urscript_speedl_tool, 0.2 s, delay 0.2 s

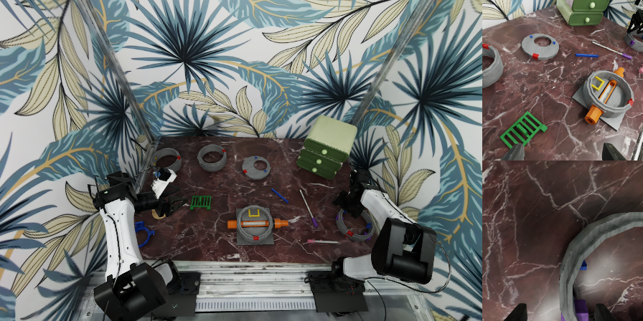R 468 819 377, 18 96 21, 75 1 -67, 51. L -202 635 336, 73 50 46, 61 -18 -77, 59. Camera 890, 1 79 61, 100 -2 0

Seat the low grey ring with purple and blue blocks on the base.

speedl(in_tool([0.005, 0.002, 0.032, 0.00, 0.00, 0.00]), a=5) # right
rq_move(108) # right
speedl(in_tool([0.000, 0.000, 0.000, 0.00, 0.00, 0.00]), a=5) # left
rq_move(83) # left
